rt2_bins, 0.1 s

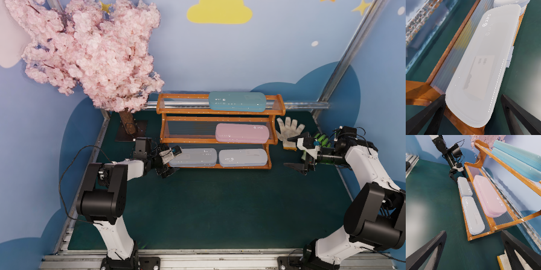R 340 -260 218, 39 84 -39, 91 -28 30, 92. L 415 189 49, 52 -58 -63, -85 -40 -33, 92. Camera -117 72 877, 63 -2 -78, -1 -100 2

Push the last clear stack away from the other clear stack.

0 128 128 128 128 128 128 0 121 133 126 128 130 127 0
